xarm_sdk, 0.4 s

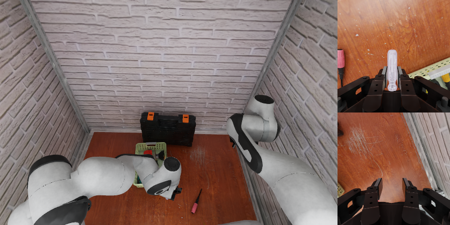R 390 -414 375, -1 -1 -100, -42 -91 1, 36. L 249 -64 135, 2 2 -100, 34 94 2, 16. Camera -121 -52 1157, 69 0 -73, 2 -100 1
right.set_servo_cartesian([390.2, -413.7, 375.3, 179.6, 0.2, -24.7])
right.set_gripper_position(355)
left.set_servo_cartesian([248.8, -64.4, 135.2, 178.7, 0.8, 160.4])
left.set_gripper_position(164)

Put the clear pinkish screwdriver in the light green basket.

right.set_servo_cartesian([390.0, -413.6, 375.4, 179.6, 0.2, -24.7])
left.set_servo_cartesian([317.0, -32.5, 145.1, 180.1, -0.1, 166.7])
left.set_gripper_position(2)
